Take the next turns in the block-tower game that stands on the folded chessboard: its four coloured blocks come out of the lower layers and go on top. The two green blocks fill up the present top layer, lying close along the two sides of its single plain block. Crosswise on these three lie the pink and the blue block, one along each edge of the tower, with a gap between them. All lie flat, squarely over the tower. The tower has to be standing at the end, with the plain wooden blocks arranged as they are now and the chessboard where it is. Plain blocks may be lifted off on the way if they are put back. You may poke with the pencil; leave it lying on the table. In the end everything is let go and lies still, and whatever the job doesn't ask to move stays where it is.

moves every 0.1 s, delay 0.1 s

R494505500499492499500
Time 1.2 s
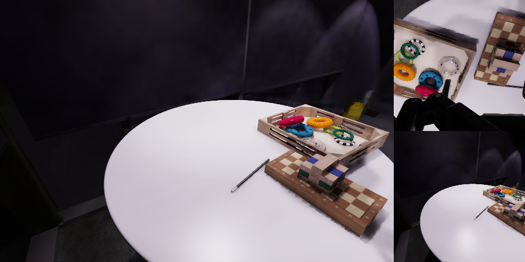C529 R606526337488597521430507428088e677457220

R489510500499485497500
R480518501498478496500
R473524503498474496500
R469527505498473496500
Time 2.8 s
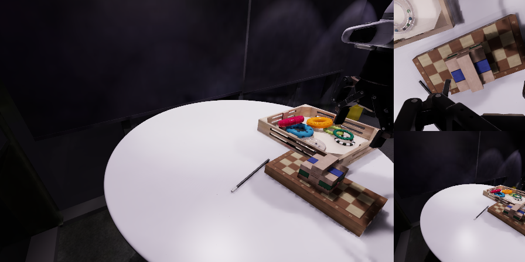C529 R580559335494600503517504402088e661445253

R489515510501486498500
R491512510501487498500
R493510509501487499500
R494509508501487499500
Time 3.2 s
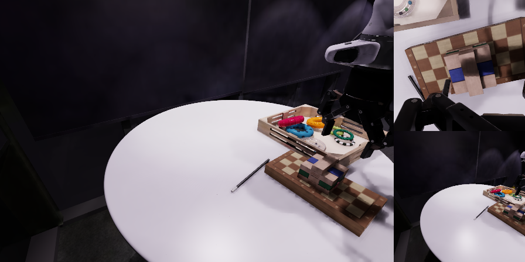C529 R578565335497600501532502405088e655445259

R494509508501488499500
R494508507501489499500
R494508507501486498500
R495508508501483498500
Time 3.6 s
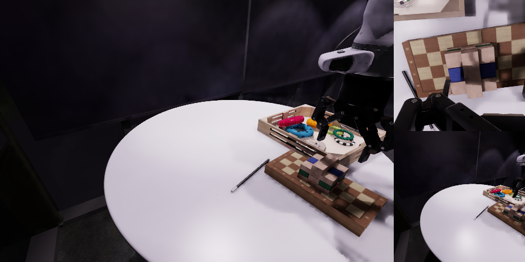C529 R577568335499600500542501409088e652445262

R495507508501483498500
R496504508501487499500
R497501508501492499500
R497499508501495500500
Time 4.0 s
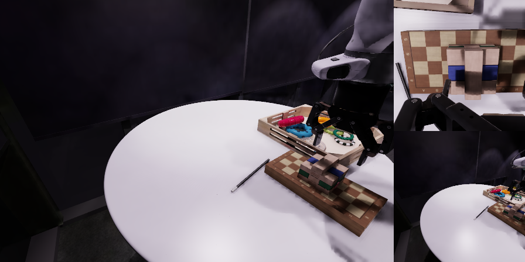C529 R576571335501600499553499415088e650445264

R498498507501497500500
R498498506
R498498506
R499498505
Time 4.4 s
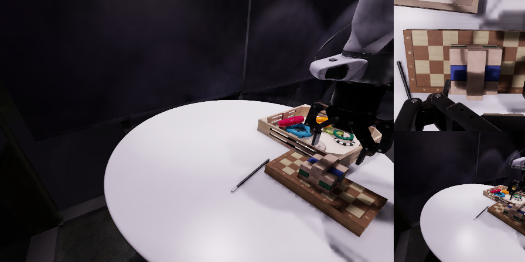C529 R576571336501600499555499416088e649445264

R499499503
hold
hold
hold
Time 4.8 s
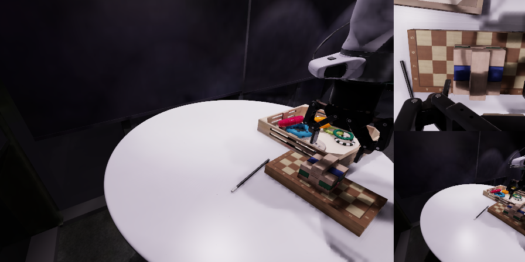C529 R575571337501600500556499417088e649445265

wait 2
R498509501
R496516502501501500500
R495517503
R496519502
R497518501
R498513500
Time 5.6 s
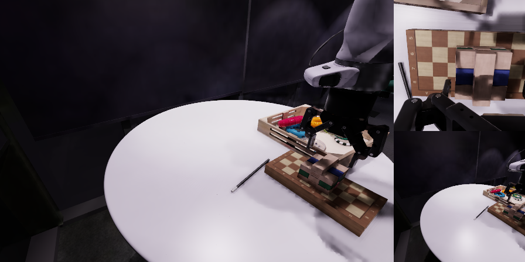C529 R575575338501600500556499417088e646446267

R498512499
R499511499
R499511498
R500511498
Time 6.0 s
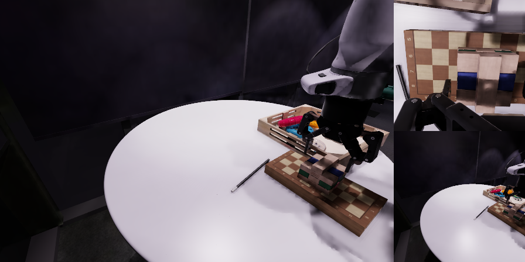C529 R574578338502600500556499417088e643446269

R500511498
R500511497
R500509497
R501508496
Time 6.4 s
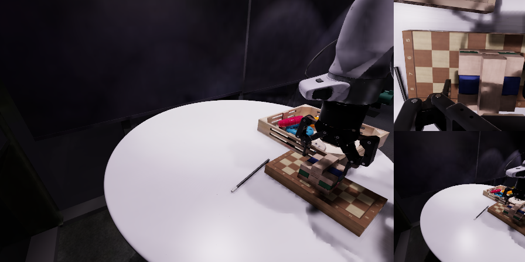C529 R574581339502600501557499418088e642447270

R501505496
R501503496
R501502496
R501502496
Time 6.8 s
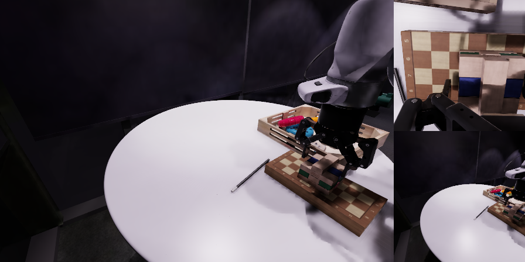C529 R574582339502600501557499418088e641447271

R501502496
R501502496
R501500496
R500499497
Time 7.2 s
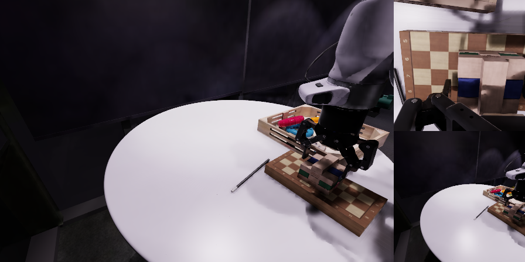C529 R574583338502600501556500417088e641447271

R500498498
R500497498
R500497498
R500497498
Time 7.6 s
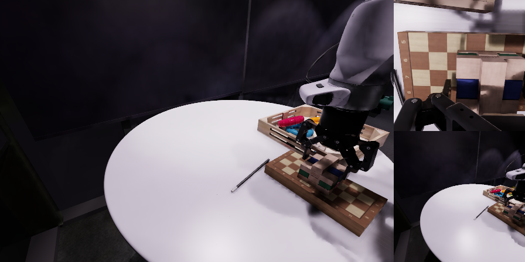C529 R574583338501600501556500417088e641447271

R500498499
hold
hold
hold
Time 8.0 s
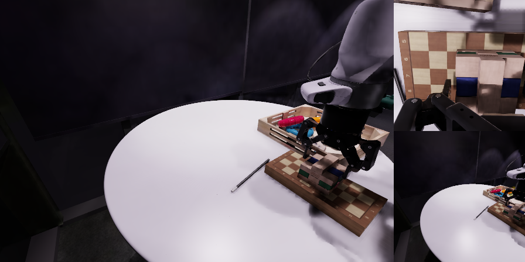C529 R574582338501600501555501417088e642447270

hold
R500501500499500500460
R500501500499500500460
R500501500499500500464
R501501500500500499474
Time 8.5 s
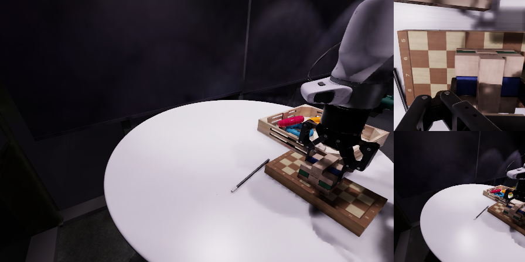C529 R574582338500600501555501416074e642447270

R501501501500499499475
R501501501500499499475
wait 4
R502495500
R502489500
R502479500
R501469501
R492468490
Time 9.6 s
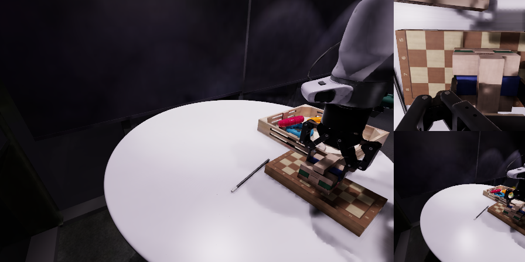C529 R574581337501600500555499417074e643447269

R485470477
R478476466
R482483471
R482491467
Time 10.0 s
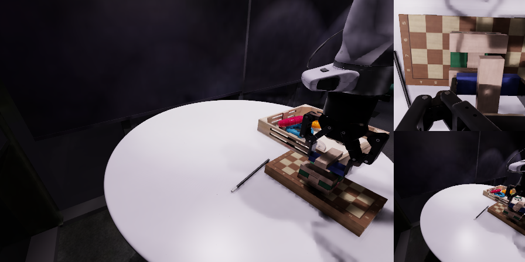C529 R570574332501600500557499418074e646446265

R482497464
R480500458500503501490
R483500465500503501490
R482506466500503501490
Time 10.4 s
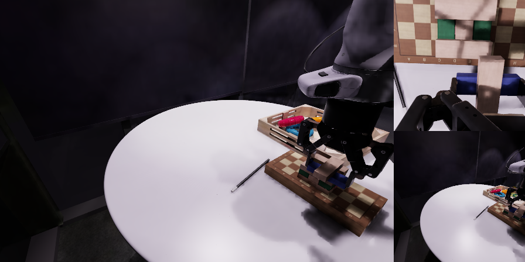C529 R565574322502600500557499418074e646445263

R482512466500503502490
R479518463501503502490
R480517471501503503490
R481526476501503503490
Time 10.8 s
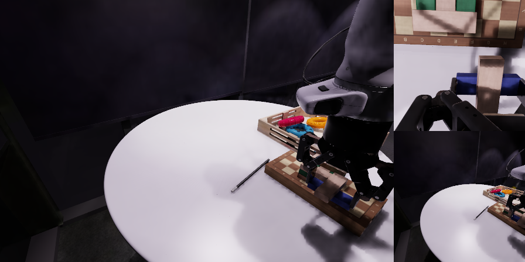C529 R561577312503600500557498418074e644445262

R484531483500503503490
R486535486500503503490
R486534487500503503490
R487525490501503503490
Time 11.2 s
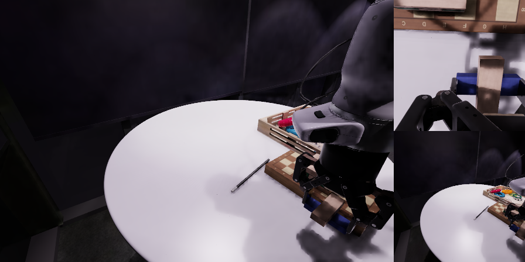C529 R558585307503600500557498418074e639446264

R489520494501503503490
R491516497501503502490
R493515499501502502490
R493514499501502502490
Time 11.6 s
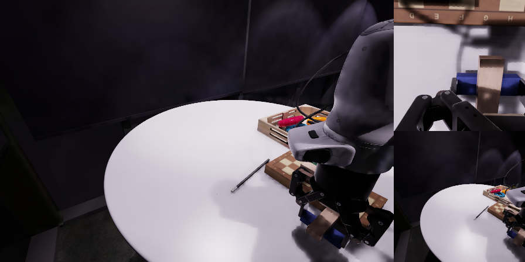C529 R557592305503600499556498417074e634448267

R493510500502502503490
R493509500502502503490
R493508500502502503490
R494509500502502502490
